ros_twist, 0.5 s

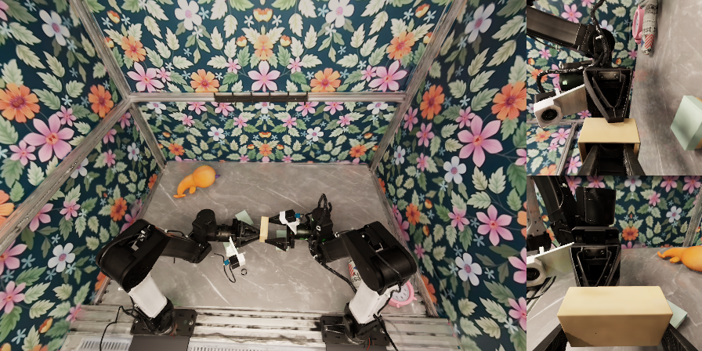R 262 -34 156, 4 100 -5, 100 -4 -2, 75. L 243 3 159, 2 -100 -6, -3 6 -100, 21. Camera -103 -46 853, 67 5 -74, 4 -100 -3

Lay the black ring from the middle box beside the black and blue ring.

right_twist: {linear: {x: 0.000, y: 0.000, z: -0.005}, angular: {x: -0.01, y: 0.03, z: 0.00}}
right_gripper: {position: 0.072}
left_twist: {linear: {x: -0.013, y: 0.059, z: -0.014}, angular: {x: 0.07, y: 0.12, z: 0.05}}
left_gripper: {position: 0.017}
